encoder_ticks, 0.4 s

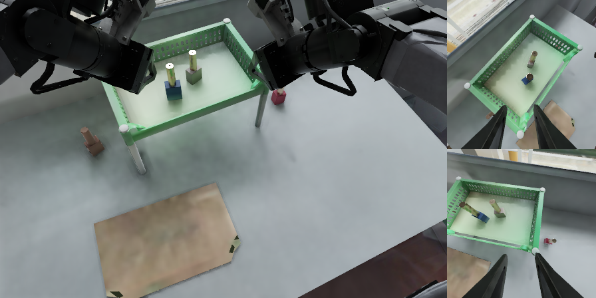R joints 21 96 86 -37 -9 -10, 425 -119 227, 56 39 -73, 56 -83 -1, 45. L joints -28 99 97 -51 2 1, 403 94 245, 51 -29 -81, -49 -87 0, 44. Camera 21 -6 629, 50 -6 -86, -7 -100 3
2285,3143,3025,1630,1951,1933,45,1731,3177,3157,1468,2066,2055,44

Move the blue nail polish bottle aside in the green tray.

2285,3121,3020,1610,1956,1941,45,1709,3212,3195,1455,2060,2042,45
